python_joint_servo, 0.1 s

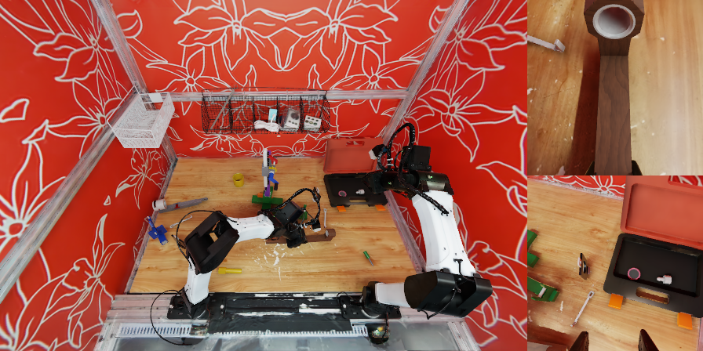R joints -9 77 86 -58 -19 -19, 350 -310 290, 67 21 -72, 29 -96 -1, 34. L joints -52 110 67 -12 19 25, 236 -97 42, 6 -62 -78, -99 -11 2, 22. Camera -138 59 881, 65 1 -76, 0 -100 -1
right.servo_j([-0.159, 1.352, 1.506, -1.018, -0.325, -0.337])
right.gripper.move(0.034)
left.servo_j([-0.905, 1.926, 1.167, -0.218, 0.339, 0.440])
left.gripper.move(0.022)

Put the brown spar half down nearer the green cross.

right.gripper.move(0.035)
left.servo_j([-0.874, 1.863, 1.067, -0.138, 0.399, 0.517])
left.gripper.move(0.000)
